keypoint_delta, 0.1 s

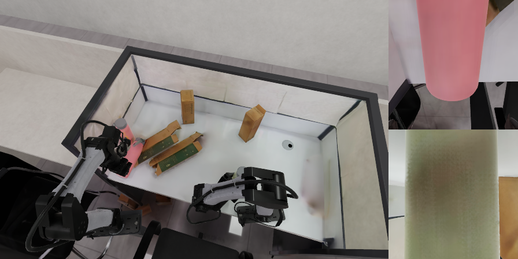R 183 872 260, 63 48 61, -70 2 71, 56. L -341 872 310, -8 100 3, 93 8 -35, 82. Camera 982, -1 86 50, 100 1 0

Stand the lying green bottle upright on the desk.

R500503500471501529528499472 L500500500496500502505500499
